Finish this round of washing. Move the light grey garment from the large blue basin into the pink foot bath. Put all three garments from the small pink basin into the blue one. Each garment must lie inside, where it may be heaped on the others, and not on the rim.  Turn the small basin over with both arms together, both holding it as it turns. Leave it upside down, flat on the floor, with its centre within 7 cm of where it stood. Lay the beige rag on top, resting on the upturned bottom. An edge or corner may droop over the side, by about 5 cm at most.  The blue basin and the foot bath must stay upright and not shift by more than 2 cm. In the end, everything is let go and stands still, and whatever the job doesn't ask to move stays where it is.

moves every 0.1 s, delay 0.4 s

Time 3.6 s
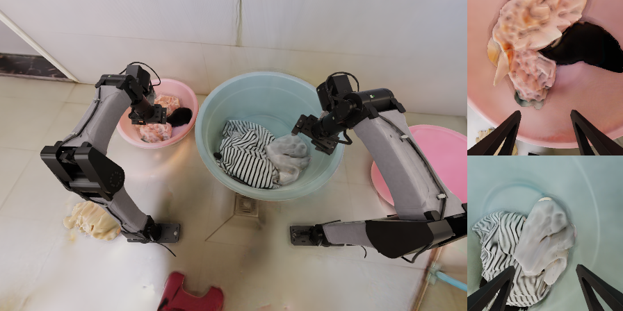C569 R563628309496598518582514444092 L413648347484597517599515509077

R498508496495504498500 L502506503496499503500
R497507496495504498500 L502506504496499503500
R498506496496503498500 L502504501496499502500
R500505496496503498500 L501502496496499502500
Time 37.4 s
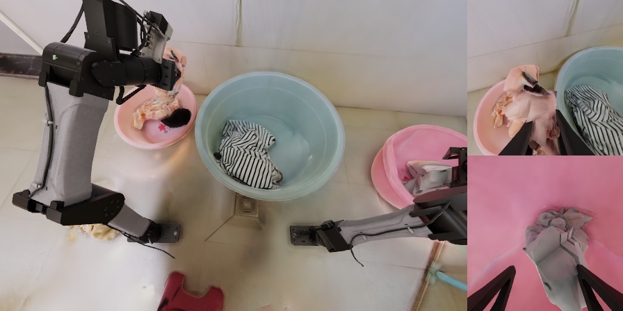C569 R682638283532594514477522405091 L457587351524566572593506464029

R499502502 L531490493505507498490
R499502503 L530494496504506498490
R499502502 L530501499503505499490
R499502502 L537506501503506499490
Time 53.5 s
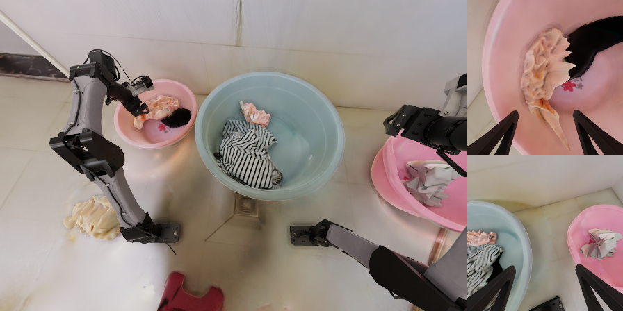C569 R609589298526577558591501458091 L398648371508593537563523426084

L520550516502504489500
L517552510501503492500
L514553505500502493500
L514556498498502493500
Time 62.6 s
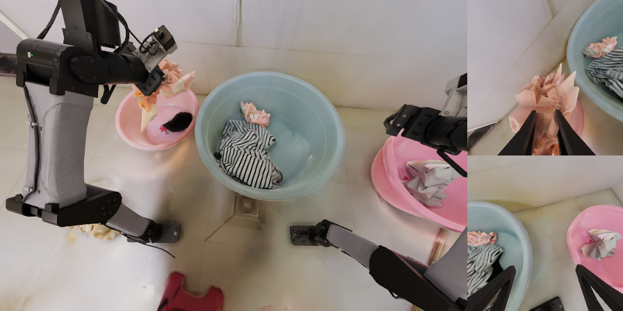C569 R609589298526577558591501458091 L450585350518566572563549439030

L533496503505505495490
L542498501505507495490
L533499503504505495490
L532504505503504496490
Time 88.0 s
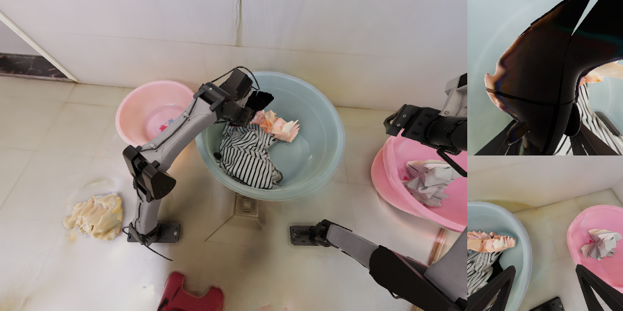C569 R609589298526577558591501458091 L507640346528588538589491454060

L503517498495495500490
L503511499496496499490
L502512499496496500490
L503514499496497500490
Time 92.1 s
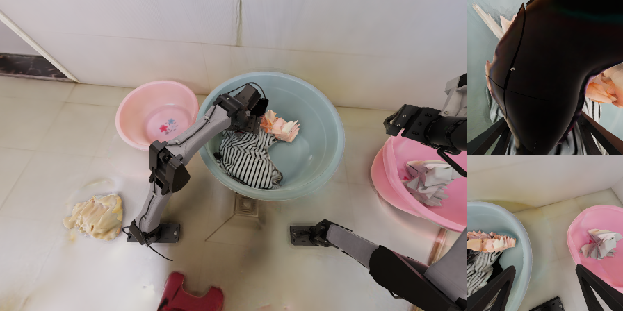C569 R609589298526577558591501458091 L512658346523593529595485472092

L500497500
L500497500
L500497500
L496489491
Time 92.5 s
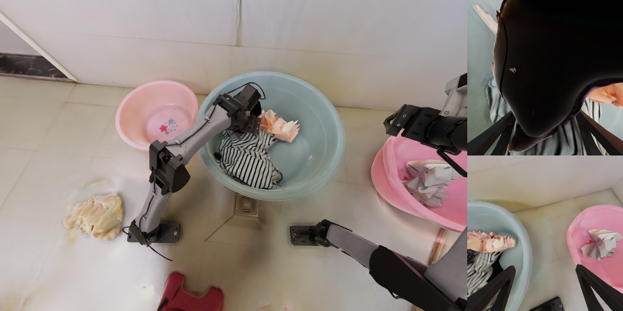C569 R609589298526577558591501458091 L512658346523593529595485472092

L492480482
L487466477
L486459474
L482453481501496497500
L475450485501491495500
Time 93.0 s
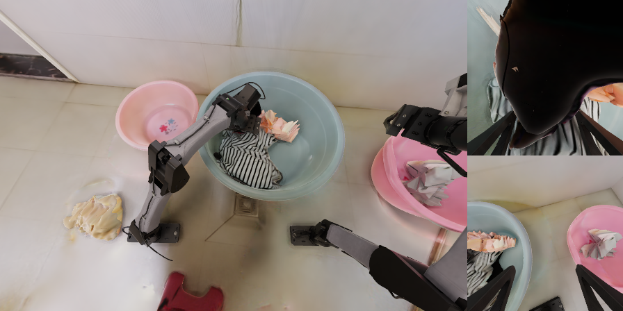C569 R609589298526577558591501458091 L511656345524592530595485471092

L464455493502484492500
L458462500502479489500
L454475508502475488500
L459480515504475486500
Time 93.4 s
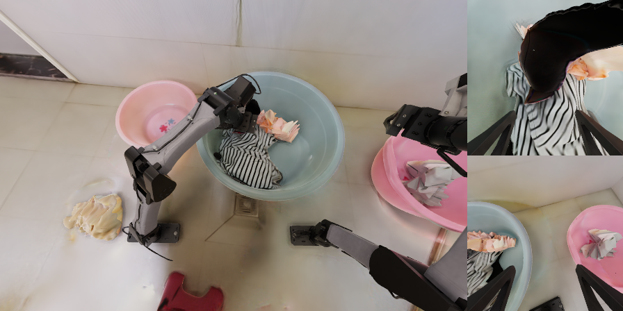C569 R609589298526577558591501458091 L505641338525592531594484472092

L476485518505480487500
L479482520507481486500
L478478521508480486500
L479481519507482487500
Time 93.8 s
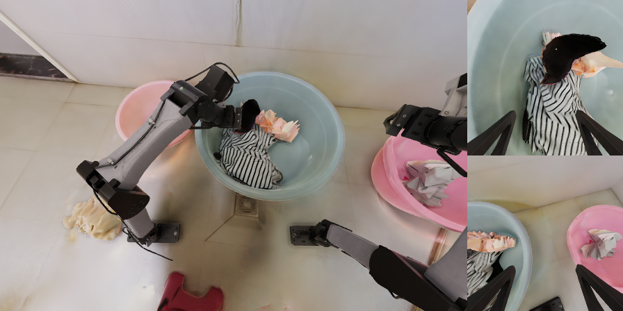C569 R609589298526577558591501458091 L490628333526590536597477488092

L476478519508481486500
L473478519508480485500
L475482518507482487500
L472484517507483486460
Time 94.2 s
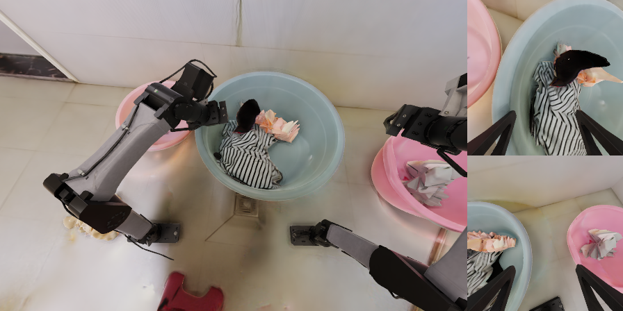C569 R609589298526577558591501458091 L479623334527587542595469504092

L469488515507484485460
L465492513506484484474
L463493512507486483493
L465494511508489483500
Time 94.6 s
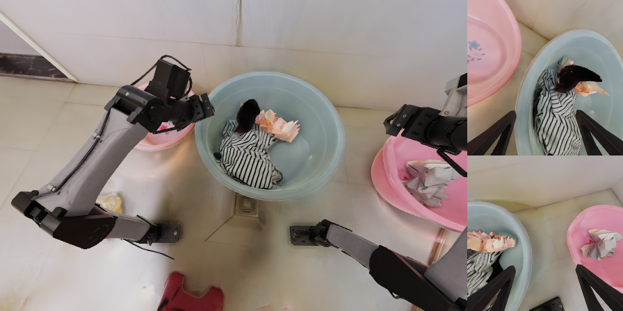C569 R609589298526577558591501458091 L469618335527582550590460519082

L466497510508491483500
L478495512508494486500
L479496512508495486500
L476497511508495485500
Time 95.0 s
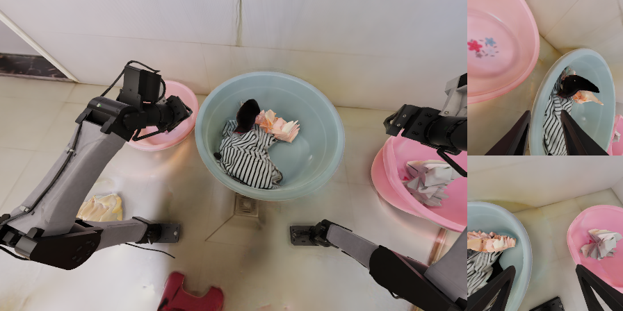C569 R609589298526577558591501458091 L454618333528579555580450532047

L466500509507493485500
L474496511507495488500
L476495510508496488500
L474496509508497487500
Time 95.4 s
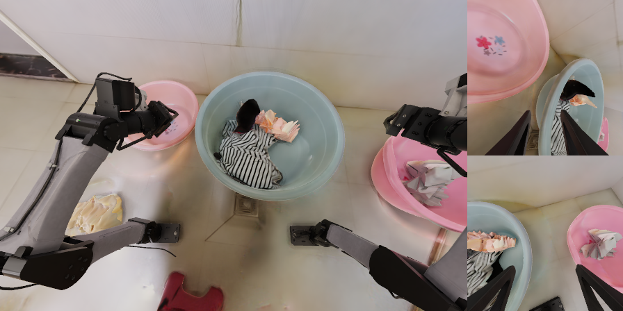C569 R609589298526577558591501458091 L443620331533575558571440537046

L464500506507495486500
L472497509508497489500
L474497508508499490500
L472498506509499490500
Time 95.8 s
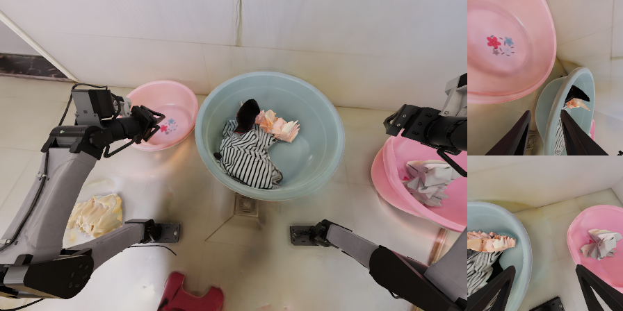C569 R609589298526577558591501458091 L433622329536570561560432542046

L463501504509497489500
L471500505508499492500
L474501505509501492500
L472505505510502492500
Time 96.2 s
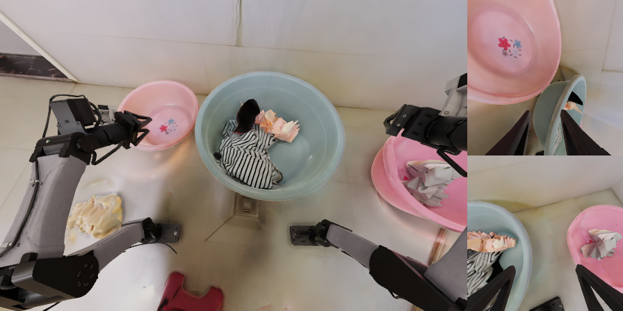C569 R609589298526577558591501458091 L421624328540565565548425546046

L464513502509501491500
L470513505507501493500
L474516505508503493500
L473520503510505493500
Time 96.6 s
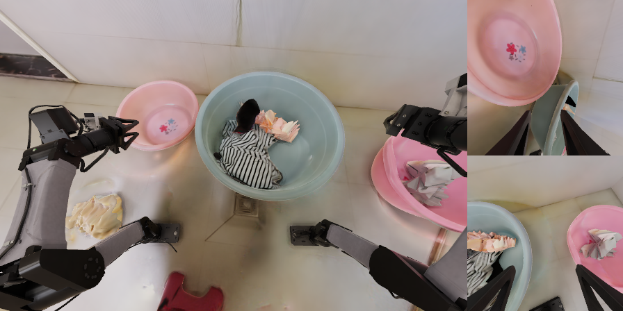C569 R609589298526577558591501458091 L411625325542559569537420546046

L467526500510504493500
L472522501509504495500
L477521501510505496500
L478519501511506496500
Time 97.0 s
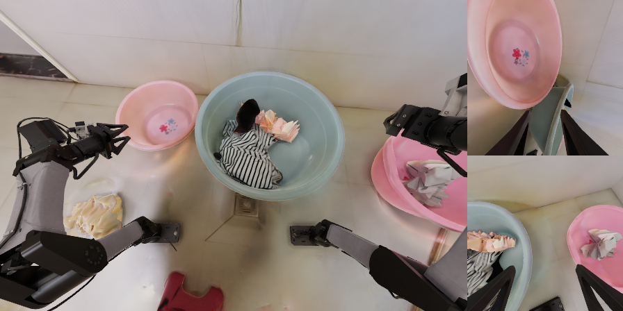C569 R609589298526577558591501458092 L401629323545553572529415544046

L475523499510505495500
L478523499508504496500
L486516499507504497500
L490512499507504497500
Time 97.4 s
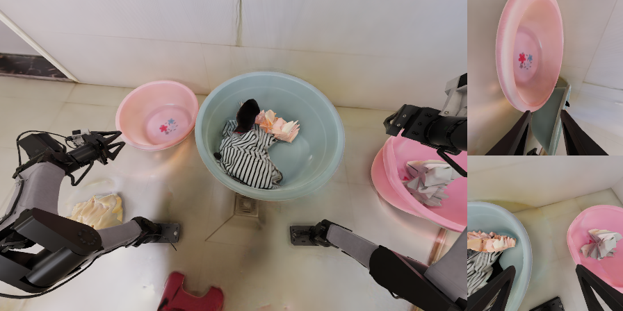C569 R609589298526577558591501458092 L393636321548546575523411540046

L490512500506503496500
L489512500504503495500
L490511500503502495500
L490508501504502495500
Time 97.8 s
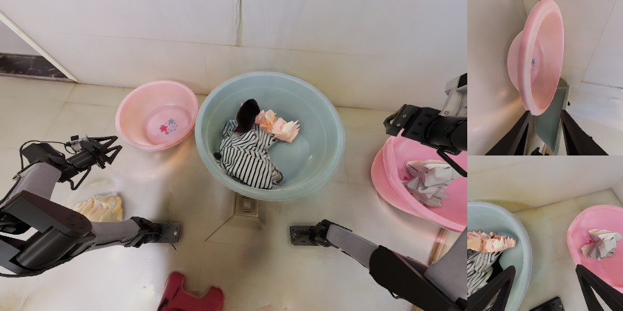C569 R609589298526577558591501458092 L386641320550541576522409534046

L490506502504502496500
L488506502504501496500
L489505502504501496500
L492504503503501496500
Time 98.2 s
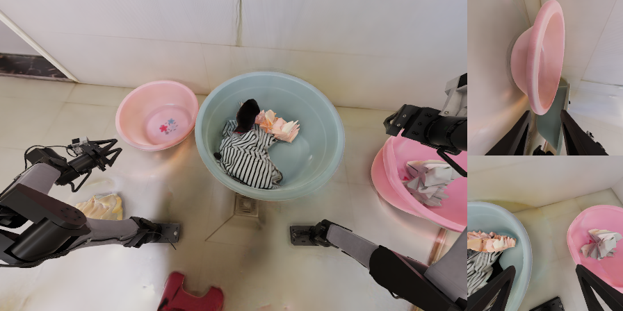C569 R609589298526577558591501458092 L384645319552538576521408532046

L494502504503501497500
L495501504502501497500
L495501504502500496500
L494501504502500496500
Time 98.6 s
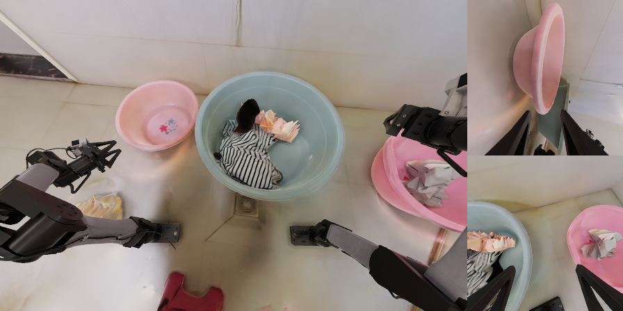C569 R609589298526577558591501458092 L383646318553536576520407530046

L495502503501500497500
L496501502
hold
hold
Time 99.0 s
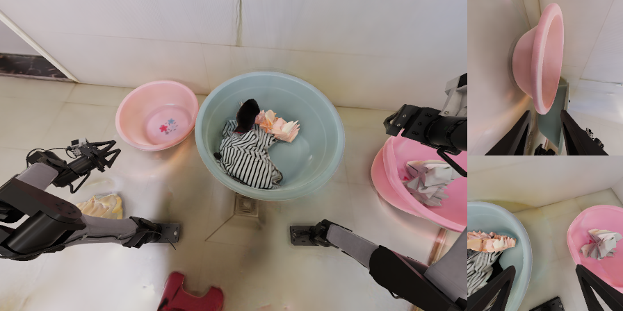C569 R609589298526577558591501458092 L382646319554535576520406529046

hold
hold
hold
L505508507504500497500
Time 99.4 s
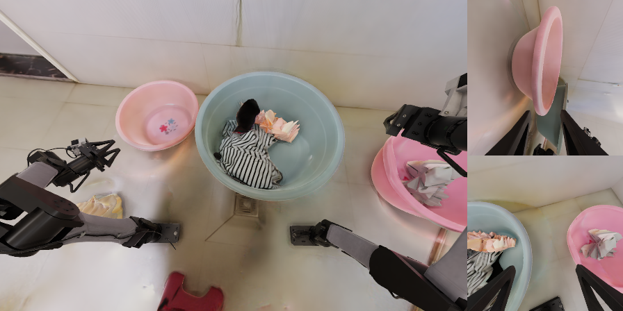C569 R609589298526577558591501458092 L381647320555533577518406528046

L509514513508500494500
L514518517510500493500
L516517520510500493500
L513508524510501496500
L510501525511500498500
L505496520509500500500
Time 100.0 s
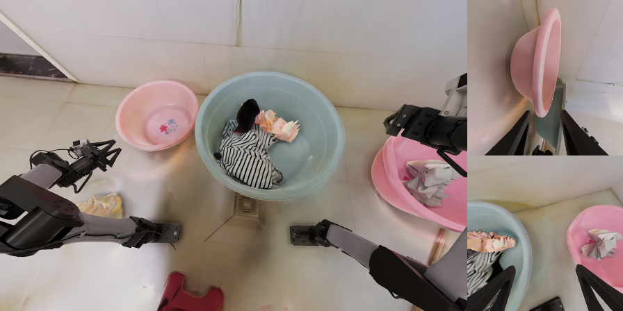C569 R609589298526577558591501458092 L382649320555529578513404525046

L504494512507500501500
L501492507505500503460
L504495504503500502460
L505499502502500501475
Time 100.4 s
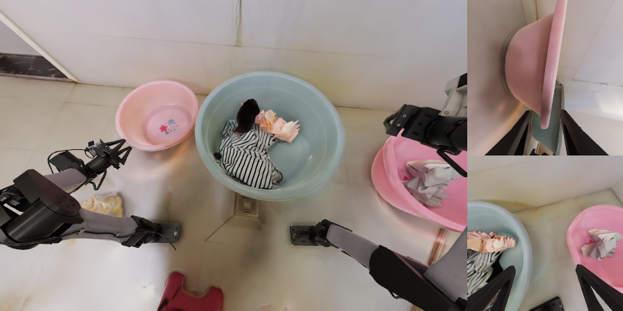C569 R609589298526577558591501458092 L387655326557520580506402520046

L506500501501500500491
L506502500499500500492
L505502500499500499492
L501489500501500498492
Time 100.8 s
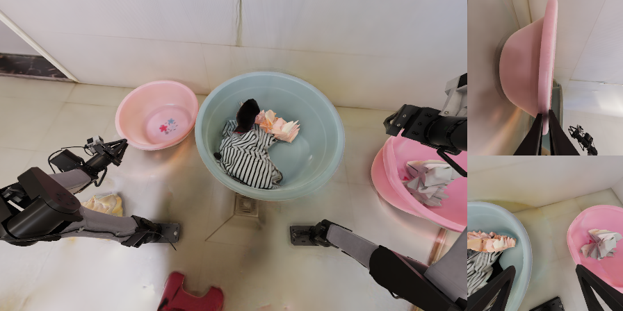C569 R609589298526577558591501458092 L386652328557516581507401515010

L497475500503500496492
L495461499505499495492
L495448497508500496492
L496452496508500499492
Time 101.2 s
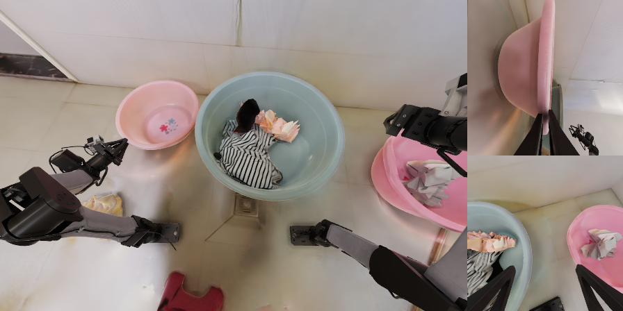C569 R609589298526577558591501458092 L387652328557515581508401513009

L497448495509500501493
L499446493509499501493
L500445492509498502494
L502439491511498505494
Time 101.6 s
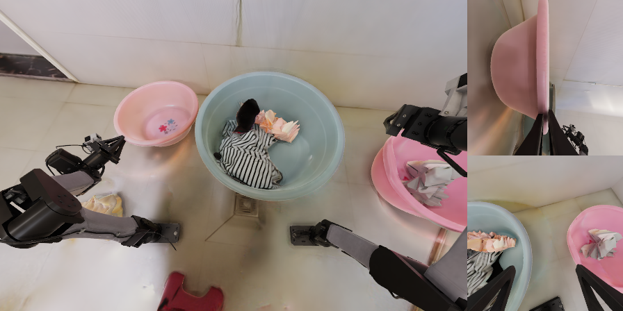C569 R609589298526577558591501458092 L387645329557510581500401513008

L504434490512497507494
L506433489512496508494
L507435489512495507494
L507438489511494507494
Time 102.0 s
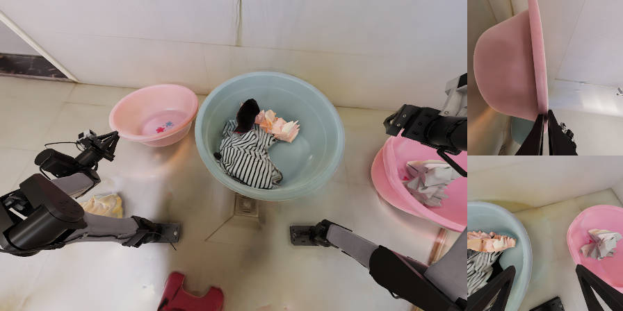C569 R609589298526577558591501458092 L388635328558505582492401512007

L505440490510493506494
L506440491510492505494
L506439493509492504494
L505438495509491503494
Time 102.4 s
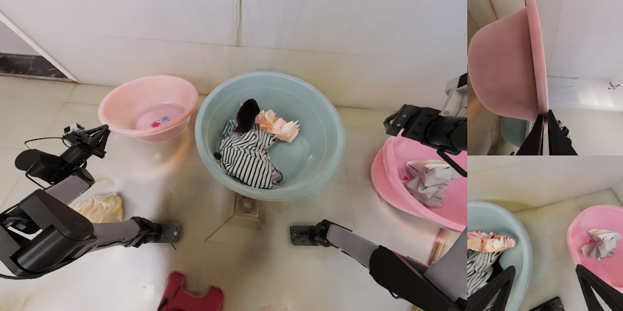C569 R609589298526577558591501458092 L391619325557501582493400506007

R494499504500497501495 L509439494510491504494
R489497508501495503495 L514440492511490504494
R485496511502493504492 L518443490510491504494
R477493516503489505492 L522451488510492504494
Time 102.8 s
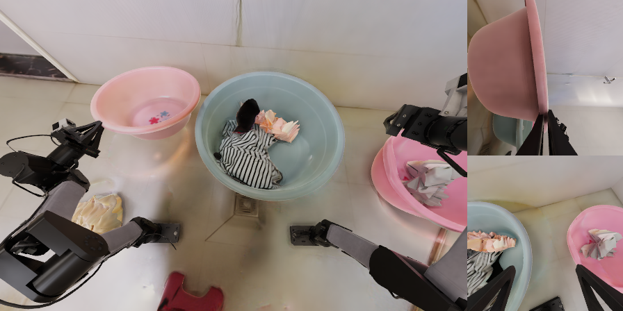C569 R609589298526577558591501458092 L397607321558499581494400503007

R472491519504486506492 L524458488509493505494
R468490521505485507492 L526464487509493505494
R467490522505484508492 L528470486509494506494
R466490522506483508493 L528474486510494506494
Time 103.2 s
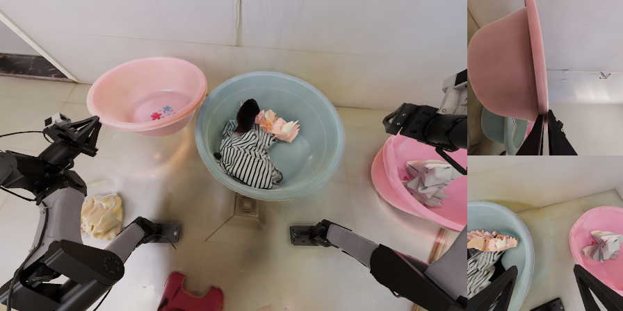C569 R608589300523577560592503461083 L405596317559497581494400501007

R466488524506483508500 L529478486510493506494
R465487524507482507500 L528482485509494506494
R465485526508482507500 L527486485508495505494
R465485526508482507500 L525489485508496505494
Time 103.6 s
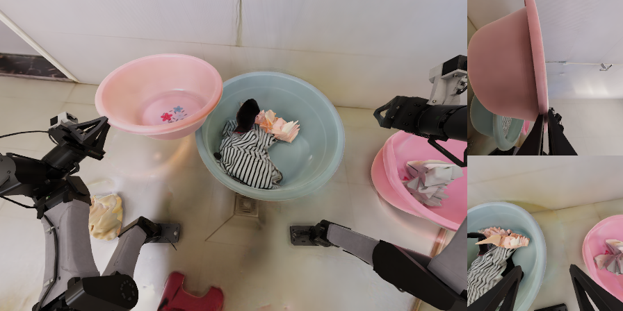C569 R600587306510575565596510474072 L418590311563496578494400500007

R465484527509481507500 L525490484507498504494
R465483527509481508500 L525490481507500503494
R465483526509481508500 L524489480508502503494
R461482528510480508500 L524490477509505502494
